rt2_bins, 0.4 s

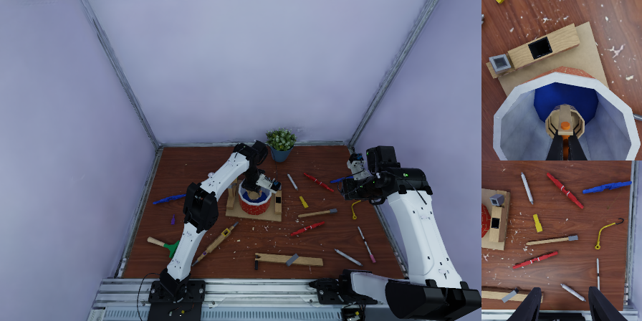R 265 -314 268, 40 0 -92, 1 -100 1, 50. L 363 0 123, -6 -24 -97, -89 45 -5, 7. Camera -104 50 895, 64 3 -77, 1 -100 -3

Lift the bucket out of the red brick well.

0 128 128 128 128 128 128 119 128 128 158 125 124 128 255
